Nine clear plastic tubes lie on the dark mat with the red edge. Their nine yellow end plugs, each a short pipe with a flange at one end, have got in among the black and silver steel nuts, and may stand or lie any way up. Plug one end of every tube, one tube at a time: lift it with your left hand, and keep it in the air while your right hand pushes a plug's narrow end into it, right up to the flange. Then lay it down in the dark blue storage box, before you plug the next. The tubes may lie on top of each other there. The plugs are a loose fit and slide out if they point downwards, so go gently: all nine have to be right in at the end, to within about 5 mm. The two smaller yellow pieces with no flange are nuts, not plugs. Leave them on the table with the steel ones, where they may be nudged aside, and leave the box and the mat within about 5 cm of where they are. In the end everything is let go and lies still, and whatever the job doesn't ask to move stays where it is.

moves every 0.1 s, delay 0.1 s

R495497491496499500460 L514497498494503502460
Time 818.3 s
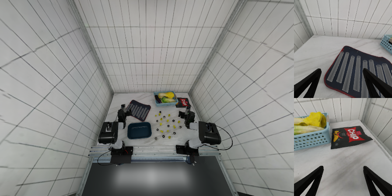C550 R607716378510547588599506486093 L439705383503531595600491500092

R491494483493498500460 L527494495489506504460
R488490475490497500469 L539489494484509506460
R484491471487496499489 L541487493481509508472
R483499468483495499495 L540497489476509509482
R483503467480495499500 L538508484472509510500
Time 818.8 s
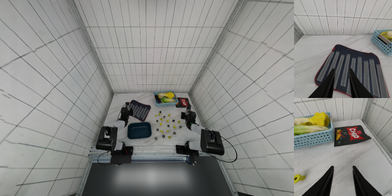C550 R604712372507553585599506488044 L453699383512543590599495489027

R485501468480496499500 L537514480470508511500
R485498467481496499500 L536514479470508511500
R485498466481496499500 L536516479471509512500
R485499465481496498500 L535521479470509512500
R485500465481496498500 L534524478470508512500
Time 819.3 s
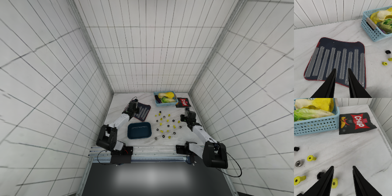C550 R597710361503569573600503493044 L472698380518568570597500475025

R486499464481496498500 L534523479471508511500
R491499473486498499500 L519517482479505508500
R492500475488498499500 L515518484481504508500
R492501477489498499500 L514519486482504507500
R491499479490498500500 L519518491483505506500
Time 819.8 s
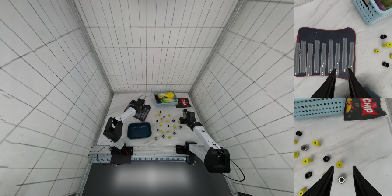C550 R593711351501581559600500498044 L485704376516587547593502464025

R494495486494500500500 L514513491487504504500
R495497491496501500500 L509512491489503503500
R496498494497501500500 L506511493491502502500
R496499496497500500500 L508512496492502502500
R497500497 L508512496493502502500
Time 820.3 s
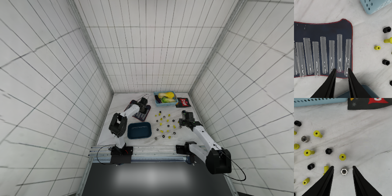C550 R590712346500586551600500500044 L489709375513593535591502460025

R497500498 L508511496493503501500
R497500498498500500500 L507509497494502501500
R497501498 L507508498494502501500
R497503498497500500500 L507508497494502501500
R498501498 L506506496495502501500
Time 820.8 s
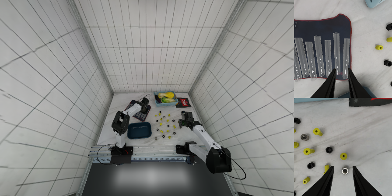C550 R589714346499587549600500501044 L491713375512595530591502458025

R499500498 L504504495496502500500
R499498499 L503502496497502500500
R499497499 L503502497497502500500
R499497499 L503502497497501500500
R499497499 L503502497497501500500
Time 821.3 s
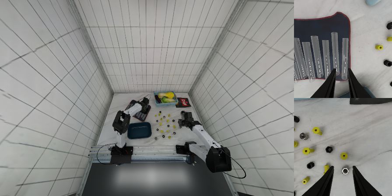C550 R589714346499588548600500502044 L492714375512595528590501457025

R499497499 L502502497
R500497500 L501501497
R500497501 L501501498
R500497502
R500497501
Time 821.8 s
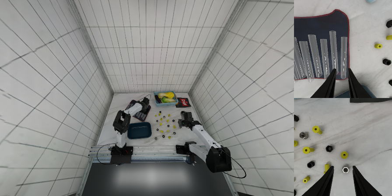C550 R589714345499588547600500501044 L493714374512596526590500457025

R500498501
hold
hold
R502511503 L503511502500501501500
R503519505 L505521502
R504523506 L505523503499501501500
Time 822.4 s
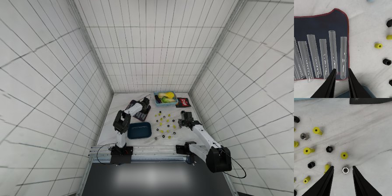C550 R589714346500588548600500501044 L493716374512596525590500456025

R502526505 L504523504
R502522507500498500500 L501521504499500501500
R501519509 L501519504
R502518507 L500517503
R501516505 L500514503500500500500
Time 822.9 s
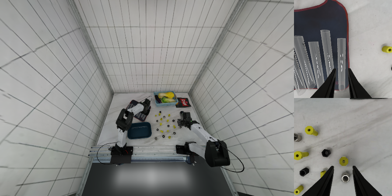C550 R589721349500588548600500501044 L495724375511597522590500455025

R501514503 L500510503
R501514502 L500511502500501501500
R501516501 L499512502
R501517501 L499513502
R501516500 L500510502
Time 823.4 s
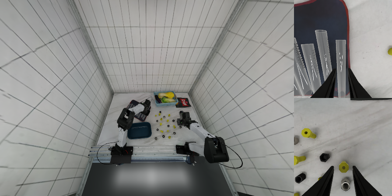C550 R589723351500587549600499501044 L495727376510597522589501455025

R501513499 L500506502
R501510497 L499504501
R501510495 L499503501
R501510495 L498504500
R501510494 L498503500
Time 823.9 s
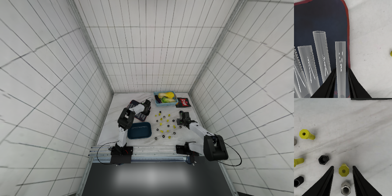C550 R589724352500587549600499501044 L496728377511597522589501454025

R501509495 L498503500
R501505497 L497504499
R500502500 L497504498
L497504498
L498502498
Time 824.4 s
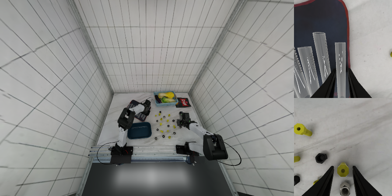C550 R590727351499588548600500502044 L496729377511597523589501454025

hold
hold
hold
R500500500500500500464 L499500500499500500481
R500501500500500500464 L500501500499500500481
R500500500500500500482 L500500499499500500489
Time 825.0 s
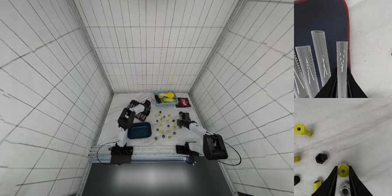C550 R590727351499588548600500502023 L496729377511597522589501454018

R500500499500500500488 L500500499499500500489
R496489500500500500488 L500490499499500500489
R491478501500500500488 L499480500
R479466503500500506490 L500468500
R467455507501500512490 L502456502
R461457507501500518490 L502455502504504496490
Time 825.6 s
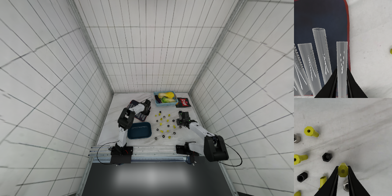C550 R586722352496588548600502504021 L495727376509598519589501454018

R459464503499500521490 L501458501506508494490
R465475499497501519490 L500464499506510493490
R462476499497500520490 L498468498507512491490
R459473502498500521490 L496471497507515490490
R462474504499500520490 L498473498507514489490
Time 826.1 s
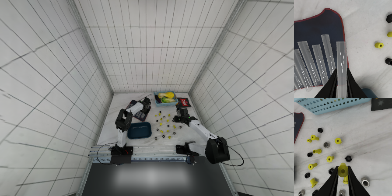C550 R573711354478585548597523506021 L495718375515597521584498446018

R460473505499500521490 L500470500509516488490
R457474506499500521490 L501469500511518486490
R459475507500500520490 L501471499510516487490
R457472510501500521490 L500472499511517487490
R456470512502501522490 L500472499511518486490
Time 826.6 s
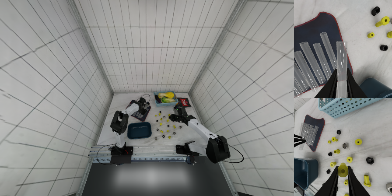C550 R559705354459579545590544506021 L491714373528594521573493432018

R458471512502500520490 L500475497511517487490
R456470512502500522490 L499474496511518486490
R454469513502500523490 L500474495512519486490
R457470512503500521490 L500475496511517487490
R455469513503500522490 L500475495512518486490
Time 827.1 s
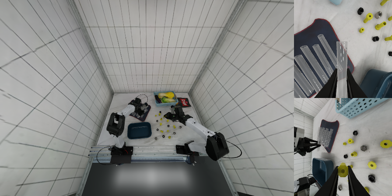C550 R544701356442569543578562505021 L488712370542589520559490420018

R454467513503500523490 L499476494512519485490
R457470512503500522490 L500477494511518486490
R455470512503500523490 L499477493511518486490
R453470512503500524490 L500477491512520486490
R457474510503500521490 L499478490511518486490
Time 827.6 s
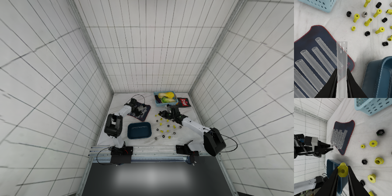C550 R529695359428554543562578505021 L484710368555582516542490410018

R456475509503500522490 L498479488511519486490
R455475509503500523490 L498479486510519486490
R459478508503500522490 L499480485509518487490
R462481507502500521490 L500482485508516488490
R468481506503500520490 L501484484507514489490
